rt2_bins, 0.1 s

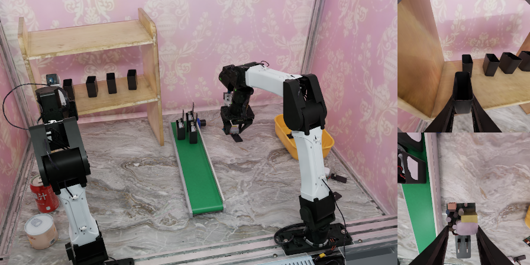R 398 -169 128, 17 7 -98, 5 -100 -6, 49. L 472 384 257, 98 3 -20, 3 -100 0, 28. Camera -587 152 852, 80 -16 -58, -20 -98 0

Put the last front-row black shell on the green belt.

0 120 135 131 130 131 135 141 116 125 128 133 125 122 197
